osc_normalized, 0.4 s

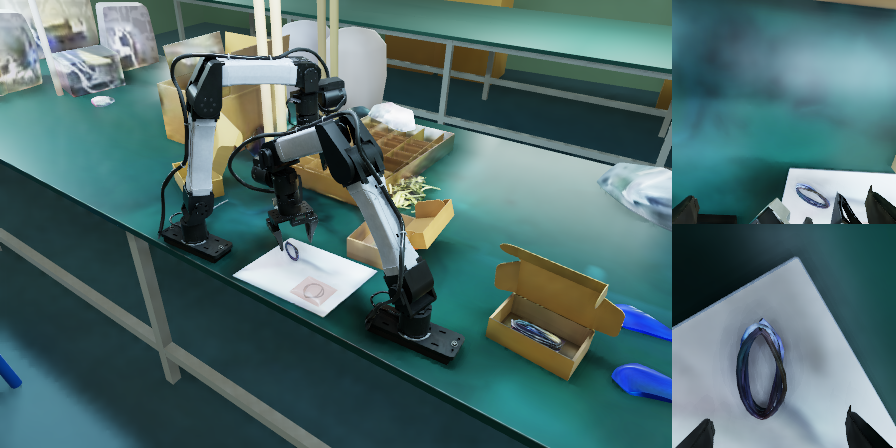R 105 65 44, -1 -14 -99, 83 -55 7, 71. L 278 138 176, 4 1 -100, 5 -100 -1, 91. Camera -732 -579 785, 71 44 -55, 53 -85 0

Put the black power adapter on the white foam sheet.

[0.095, -0.300, 0.109, -0.003, 0.022, 0.185, -0.54, 0.000, 0.000, 0.000, 0.000, 0.000, 0.000, -1.00]
